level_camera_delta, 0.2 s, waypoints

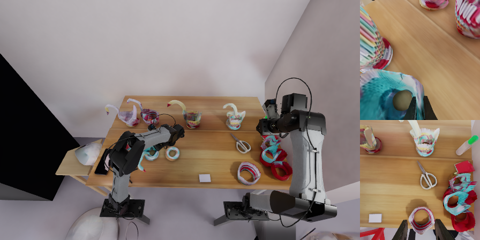R 379 549 396, -1 86 51, 100 0 2, 36. L -149 796 471, -57 72 40, 64 9 76, 10. Camera 881, 0 78 63, 100 -1 0

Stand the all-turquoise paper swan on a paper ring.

R500500500500499499500 L500500500501500498525
